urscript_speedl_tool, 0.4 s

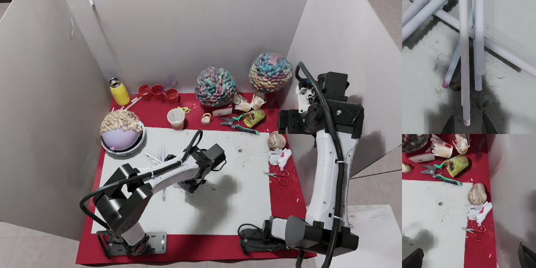R 273 624 385, 0 88 48, 100 0 0, 92. L -49 888 295, -18 98 13, 57 0 82, 25. Camera 931, -1 87 49, 100 1 0

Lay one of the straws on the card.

speedl(in_tool([0.000, 0.000, 0.000, 0.00, 0.00, 0.00]), a=5) # right
rq_move(0) # right
speedl(in_tool([-0.002, -0.001, 0.014, 0.00, 0.01, 0.02]), a=5) # left
rq_move(189) # left
